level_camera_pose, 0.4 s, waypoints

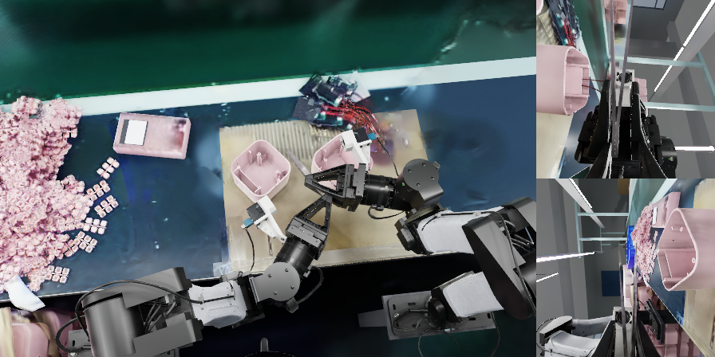R 79 805 259, -99 3 16, 3 100 0, 19. L 103 797 215, 51 1 86, -6 -100 5, 25. Camera 958, 0 95 31, 100 0 0
R520701315401503516503600500019 L526699304551501586494400505025

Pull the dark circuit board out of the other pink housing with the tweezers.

R520701314401503516503600500008 L525701304551503586496400506026
